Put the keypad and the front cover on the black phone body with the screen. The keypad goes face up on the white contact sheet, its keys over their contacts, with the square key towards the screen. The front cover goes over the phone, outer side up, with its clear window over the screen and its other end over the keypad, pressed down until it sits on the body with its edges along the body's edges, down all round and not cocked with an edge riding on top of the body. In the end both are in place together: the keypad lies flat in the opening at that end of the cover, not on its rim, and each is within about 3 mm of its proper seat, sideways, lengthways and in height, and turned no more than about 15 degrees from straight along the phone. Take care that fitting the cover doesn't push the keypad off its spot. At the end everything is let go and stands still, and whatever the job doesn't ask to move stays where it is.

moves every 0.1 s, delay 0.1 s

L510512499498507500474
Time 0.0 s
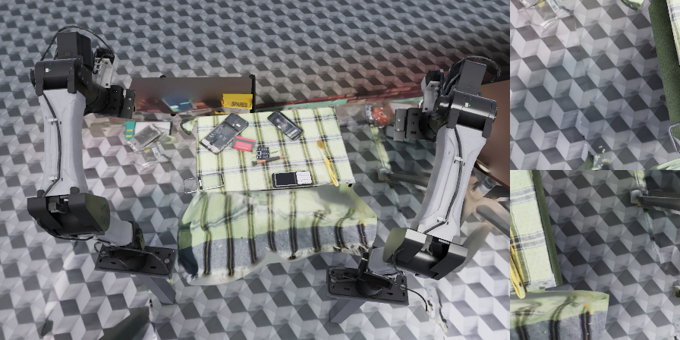C559 R593677384507586551599498490092 L415679401503588547600501491092

L519524498497515500474
L518521498498514500487
L523519497500518500500
L527517498502521499500
L524513498502517499500
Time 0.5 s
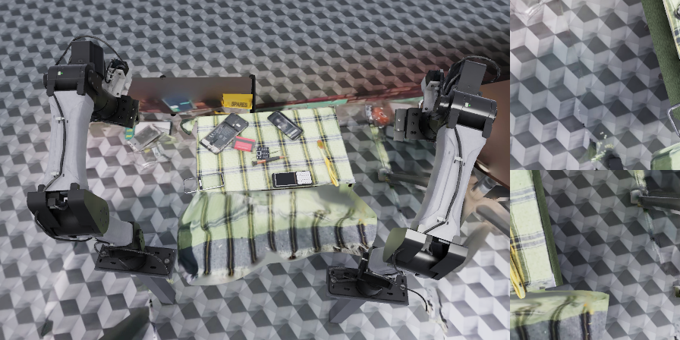C559 R593677384507586551599498490092 L419689400508592539598501478067

L526517498501519499500
L528520499501521499500
L524517498501517498500
L525518498501518498500
L527520499501520499500
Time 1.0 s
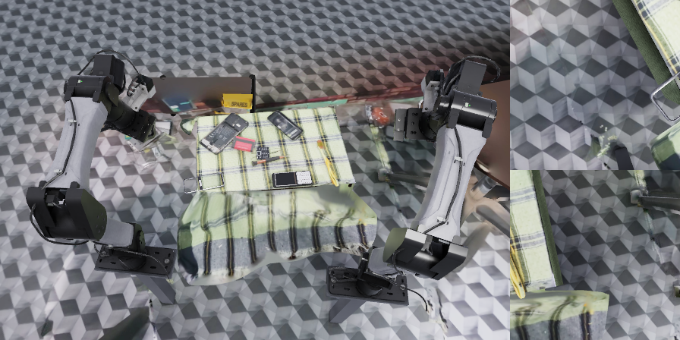C559 R593677384507586551599498490092 L427699399515593533591501458067

L524516497501517499500
L525519497500519499500
L526522498500521499500
L523519498499517498500
L524524497498519499500
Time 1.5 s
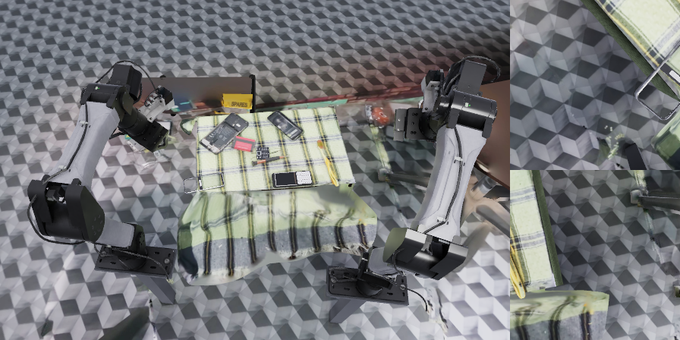C559 R593677384507586551599498490092 L435708398519594527579501439067

L526528498498520499500
L523524497498517499500
L524526497497519499500
L526528498498520500500
L523524497498517499500
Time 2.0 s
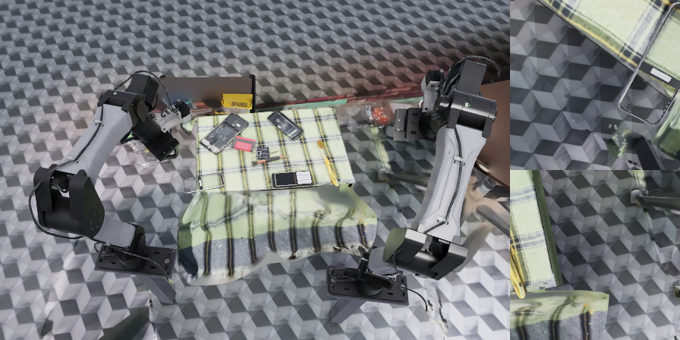C559 R593677384507586551599498490092 L442717398522595521565501424067

L524528495497519500500
L525529497498520500500
L522524496498517500500
L521527495497517500500
L520524495498517500500
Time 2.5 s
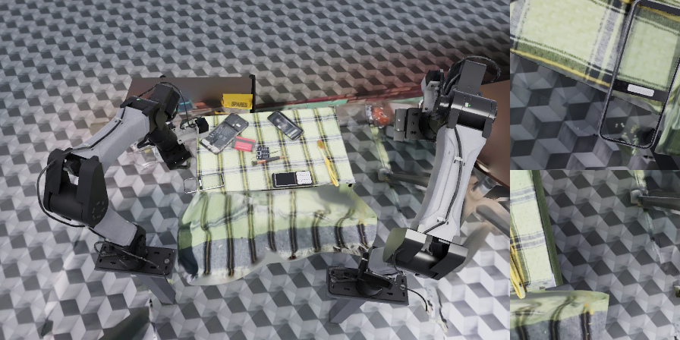C559 R593677384507586551599498490092 L449728397522597513547501412067

L520525494497517500500
L519524493497514500500
L516520494498510499500
L514517494498508499500
L511515494498507499500
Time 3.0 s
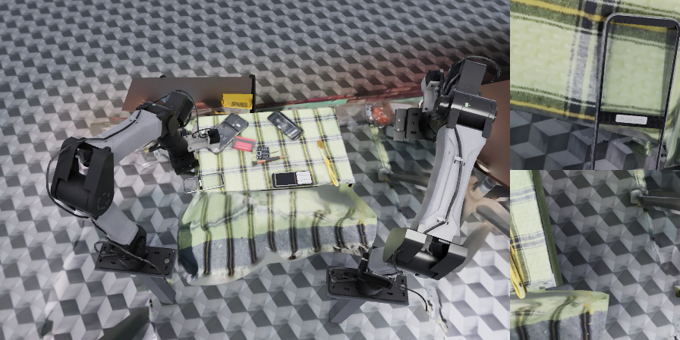C559 R593677384507586551599498490092 L455736396522597509533501405067

L510513494497506500500
L509512493497505500500
L508512493497505500500
L507513493497504500500
L506513492497504500500
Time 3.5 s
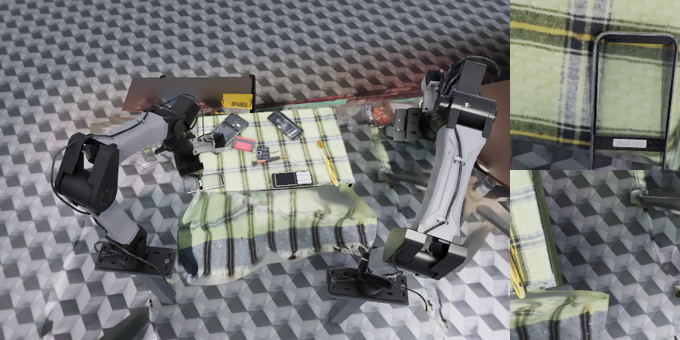C559 R593677384507586551599498490092 L458739397523597508528502404067

L505510492496503500500
L504507493497503500500
L503505493497502500500
L503505493497502500500
L502505492496502500500
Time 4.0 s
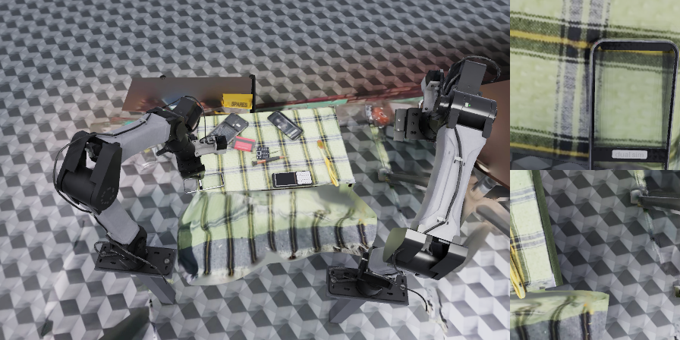C559 R593677384507586551599498490092 L459741397523597508527502404067

L502505492496502500500
L501504492497502500500
L501503493497502500500
L501502495
L501500497
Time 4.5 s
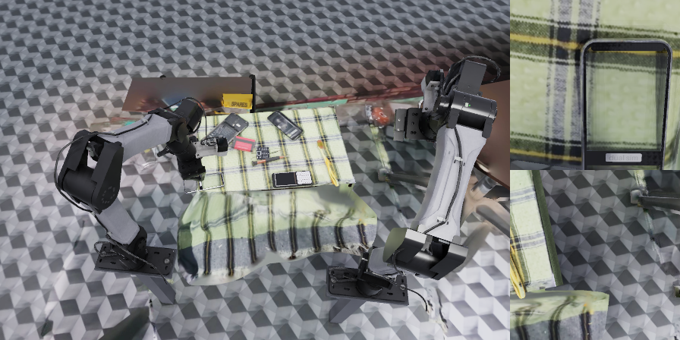C559 R593677384507586551599498490092 L459742396522597506525501403067

L500500498
hold
hold
hold
hold
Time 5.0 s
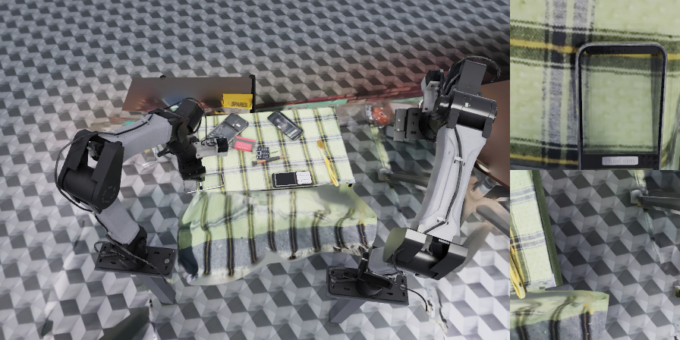C559 R593677384507586551599498490092 L459742395523597505524500403067

hold
hold
hold
hold
hold
hold
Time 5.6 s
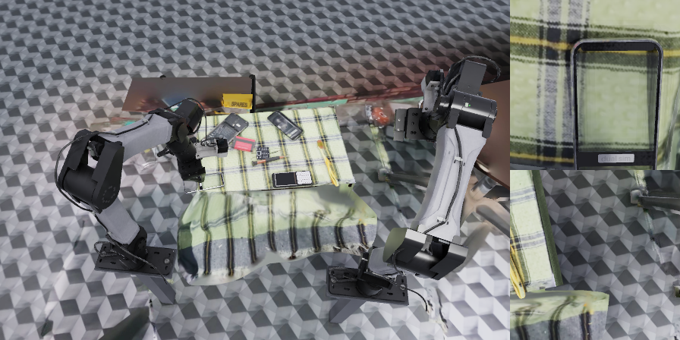C559 R593677384507586551599498490092 L459742395523597504524499403067

hold
L504508497501499500507
L508515494501499500507
L508516494
L507519497
L506518503503498499500
L505518503503498499500
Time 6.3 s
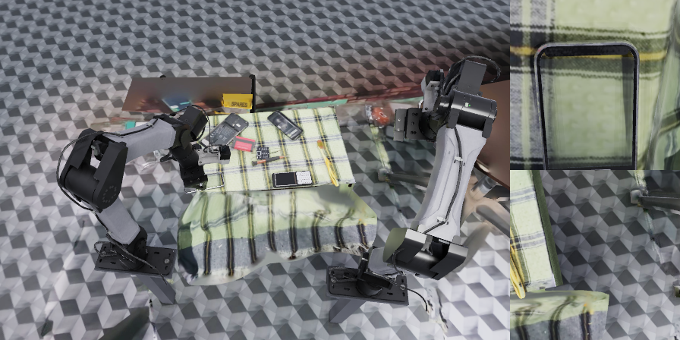C559 R593677384507586551599498490092 L460746391522598501523496403073

L505516504503498499500
L505513505504498499500
L504512505504498499500
L504510505503498499500
L503510505503498499500
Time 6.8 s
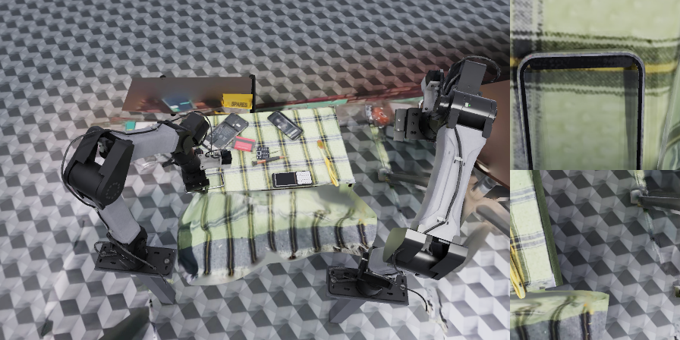C559 R593677384507586551599498490092 L461751391522598502523496403073

L503510504503498499500
L502510503503498499500
L502509503503498499500
L502507504503498499500
L502505504503498499500
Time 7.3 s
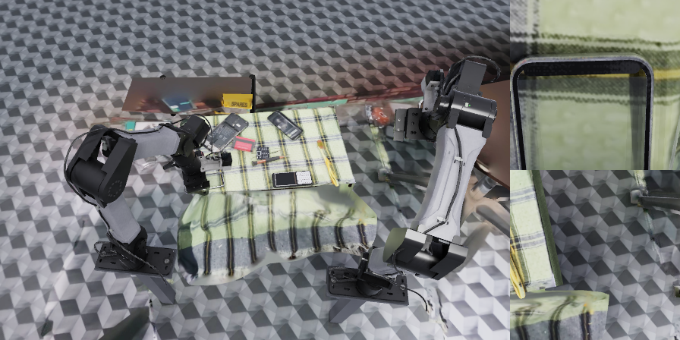C559 R593677384507586551599498490092 L461754391522597502523497403073

L502504503502498500500
L502504503
L502503503
L502503503
L501503502
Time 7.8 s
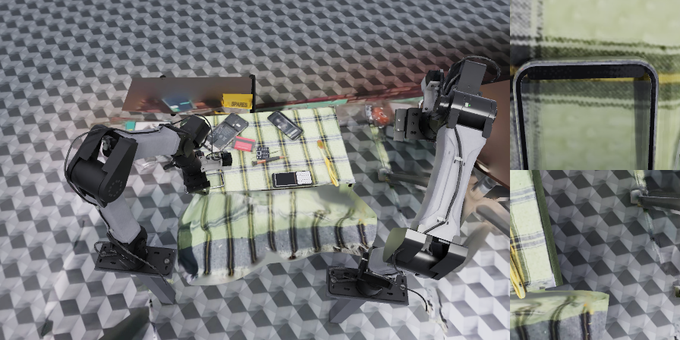C559 R593677384507586551599498490092 L461754391523597503523497403073

L501503502
L501503502
L501503502
L501503502
L501503502
L501503502
L501501502502499500495
L501499502502499500495
L501499502502499500494
L501499502502499500494
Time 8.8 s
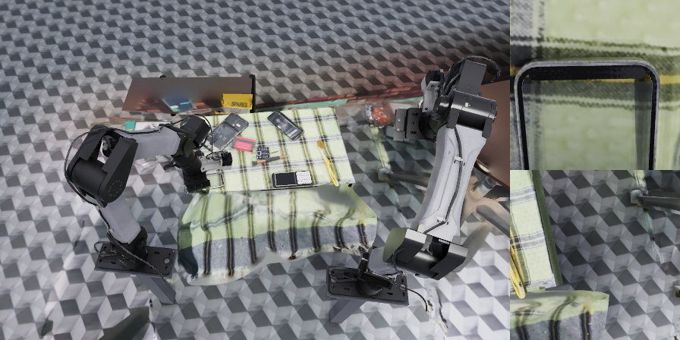C559 R593677384507586551599498490092 L461754391523597503524497403068

L501499503502499500494
L502499503502499500494
L501499503502499500494
L500499503502499500494
L499499503502499500494
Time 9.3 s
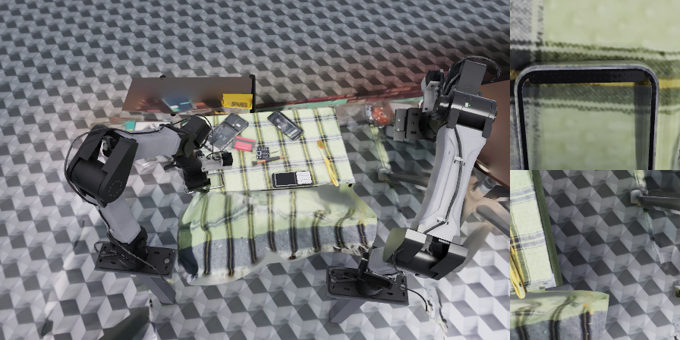C559 R593677384507586551599498490092 L462754391523597503524497403057

L499500502502500500494
L499500501501500501494
L498500501501500501494
L498500501501500501495
L499497500501500500495
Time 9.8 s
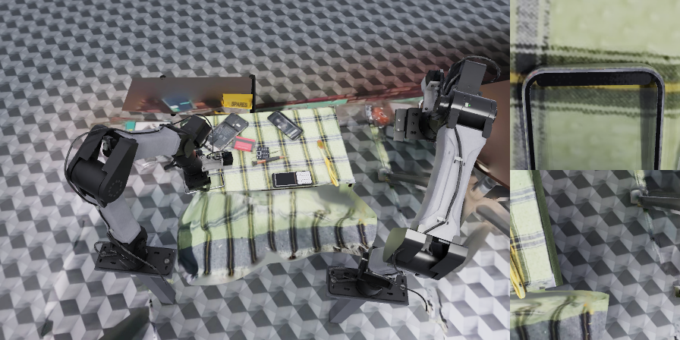C559 R593677384507586551599498490092 L462754392523597504524498403052

L499495500501500500507
L499489500
L499484500
L504479502500507500500
L508476503499514500500
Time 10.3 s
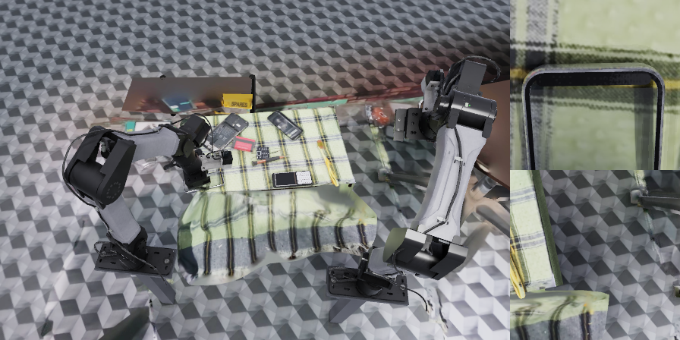C559 R593677384507586551599498490092 L462753392523597505524500403052

L513478505499521500500
L515483503498525500500
L515493498495528501500
L515498496494529502500
L517499495493530501500
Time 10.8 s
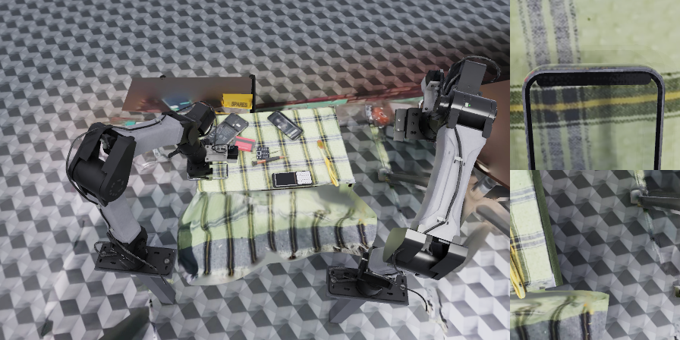C559 R593677384507586551599498490092 L466746397523597505503504400052

L518498496493530500500
L518499496493530499500
L518499495493530499500
L518500494493530499500
L518500494493530499500
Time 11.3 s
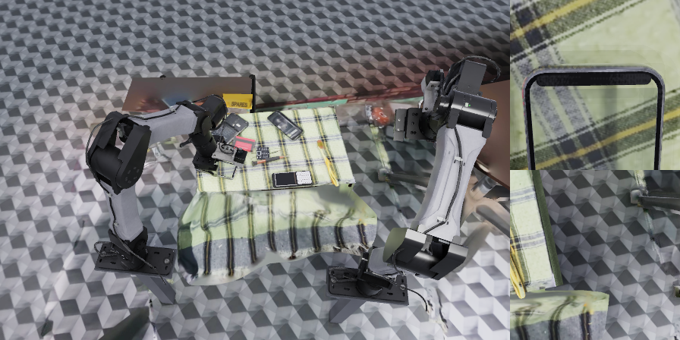C559 R593677384507586551599498490092 L472746401521598498470504405052

L517501494492530500500
L516503493492530500500
L515505492492529500500
L513507491491529500500
L511509490491527501500
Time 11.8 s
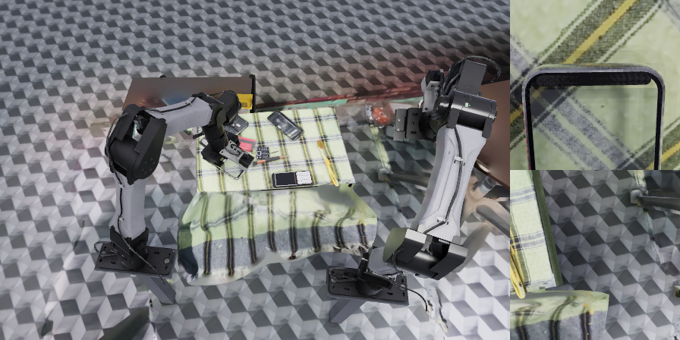C559 R593677384507586551599498490092 L479748404518598492440504420052

L508510490491523500500
L505509488491519501500
L503507488491515501500
L503507488492511500500
L501508487492507500500
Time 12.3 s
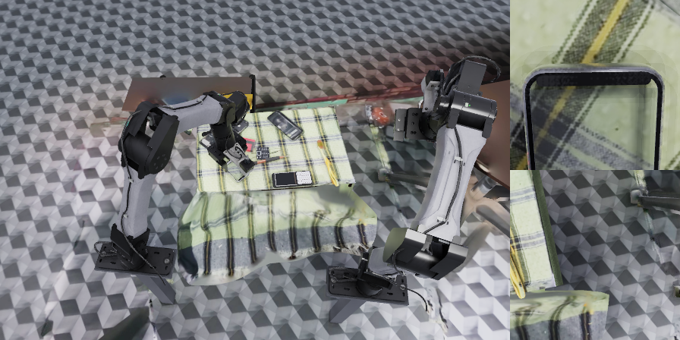C559 R593677384507586551599498490092 L482751405514598487424503435052

L500509487492505501500
L499511488492503501500
L499510488492503501500
L499509488492503500500
L500507488493503500500
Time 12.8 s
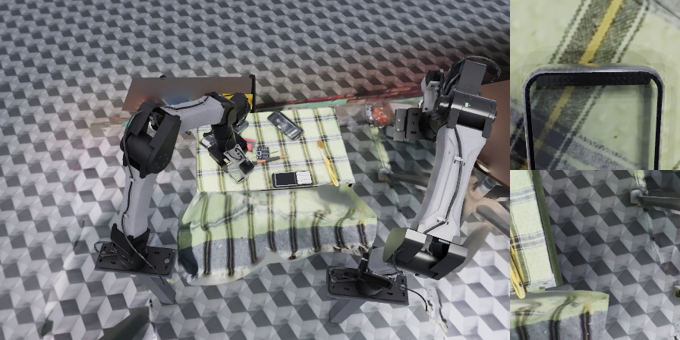C559 R593677384507586551599498490092 L483752405514598486422502438052

L500507489493502500500
L499507489492502500500
L500507489492502500500
L500506489493502500500
L499502491495501500500
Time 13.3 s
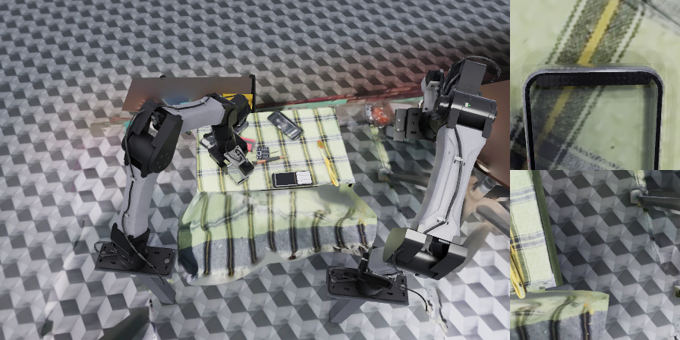C559 R593677384507586551599498490092 L483754404514598484421501439052

L499500493496501500500
L499500493496500501500
L499500495497500501500
L499500498
hold
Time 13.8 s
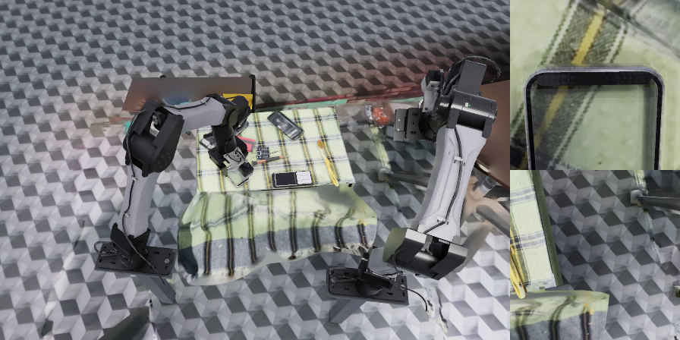C559 R593677384507586551599498490092 L483754402513597480420499440052

hold
hold
R487507504499499500464 L500500500500499500518
R475514509497498500464 L500500500500500500518
R465521512496498501482 L500500501501500500511
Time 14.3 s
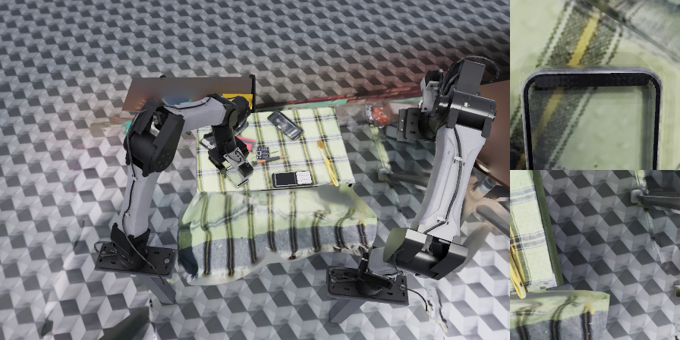C559 R591678385506586550600499491066 L482754402513597479420497440064

R476514509 L501500502
R479514510499503500500 L501500503
R477515513499503499500 L501500503
R467521515497501500500 L501500502
R466523517496501500500 L501498502
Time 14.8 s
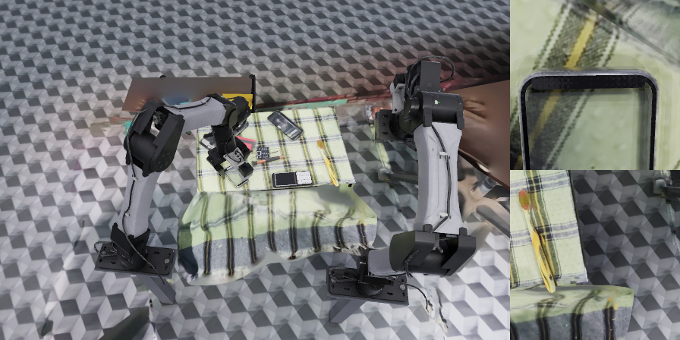C559 R578685388502589546600499496057 L482754401513597478420497440070

R468525518496502500500 L501496503
R468525518496503499500 L501494502
R467525517496503499500 L501489502
R467524517497503499500 L501483502
R467526516496502500500 L500478503
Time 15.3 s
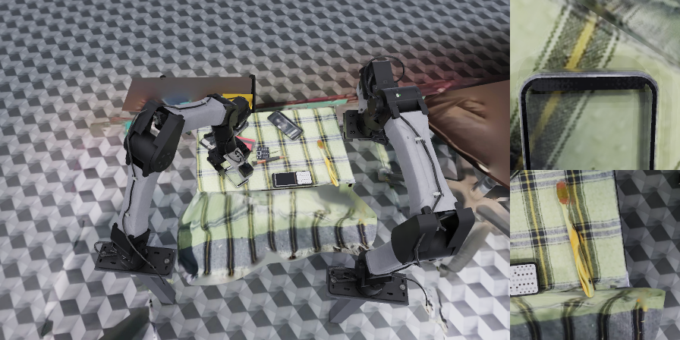C559 R562693394501592540600500499057 L482754401513597478420497440070

R467526516496502500500 L493470502501495500500
R466526516496502499500 L485463501501491500500
R465526516496501499500 L479457501501488499500
R464524516497501499500 L475454502502484498500
R464522517498501500500 L471458501502481498500
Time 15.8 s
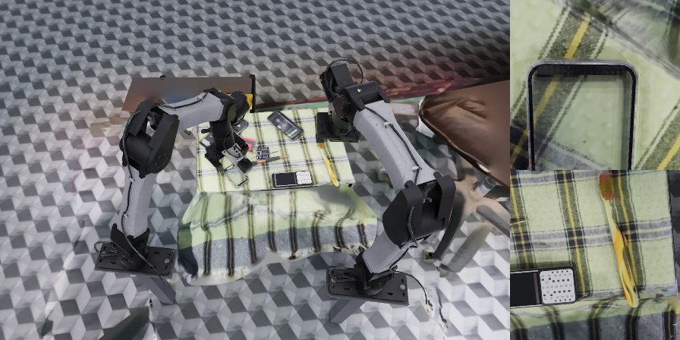C559 R548704398500594533600499502057 L481747402514597479423497436070

R464518518499501500500 L469465496500480499500
R463517519499501500500 L467472492499480500500
R463518519499500500500 L467474492498479499500
R463520518498500500500 L467475493499479499500
R464523516498500499500 L467475494500479498500
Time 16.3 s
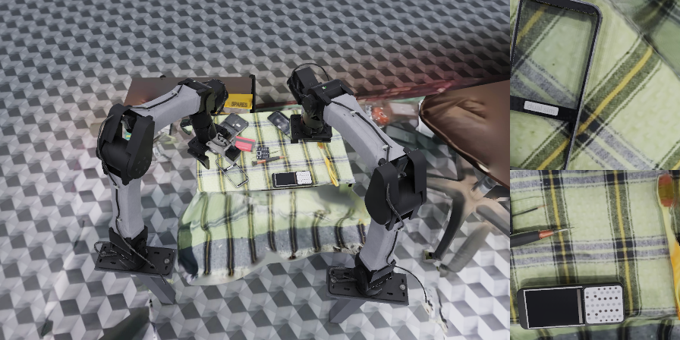C559 R533714404499596527600500504057 L470737402518597483439498421070

R464524516497500500500 L467477494500479498500
R464525514497500500500 L467478493500479498500
R466527514497499500500 L467479493500479498500
R466529512496499500500 L468479493500480498500
R466531511496499500500 L468479493500480498500
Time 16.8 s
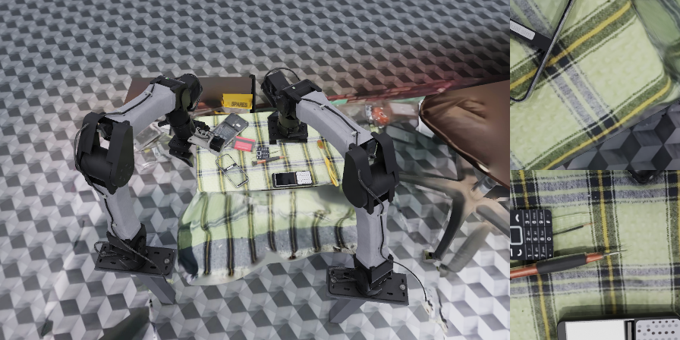C559 R520724410500597523600499505057 L457731401522597488460498408070

R466533510497499501500 L468480492500480498500
R466535508 L468481491500480498500
R466535508 L468481491500480498500
R474523507 L466481491500479498500
R483513504 L467482491500479498500
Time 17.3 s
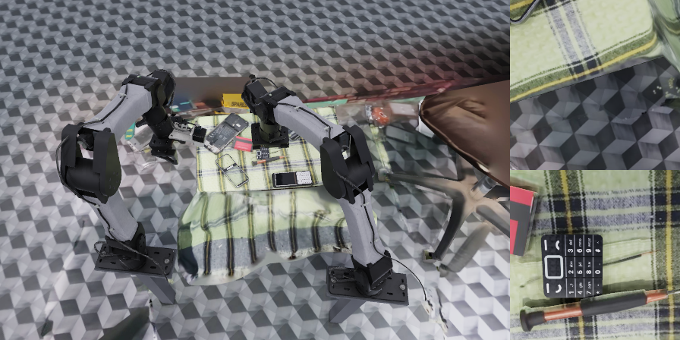C559 R509738413500598520600498507057 L445726400524597494482499402070

R492503501 L470483490500481498500
R494500501 L481487491500487498500
R494501500 L485488491500489498500
R495501499 L486489492500490498500
R496502498 L485489492501489498500
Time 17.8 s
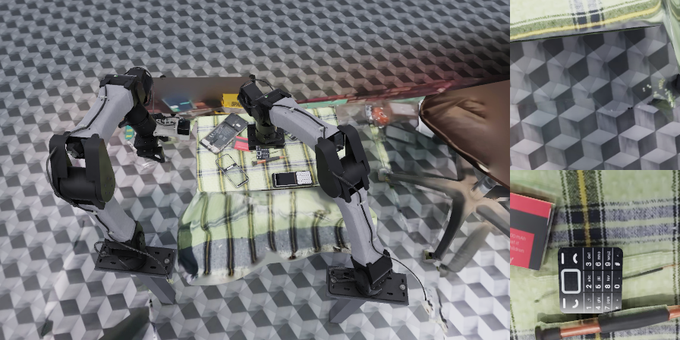C559 R507739415499598521600500506057 L436722399526597498500498400070

R497504497 L486489493502490498500
R498504497 L488489493502491498500
R499503498 L489490493501492498500
R501502498 L490491493501492498500
L490490493501492499500
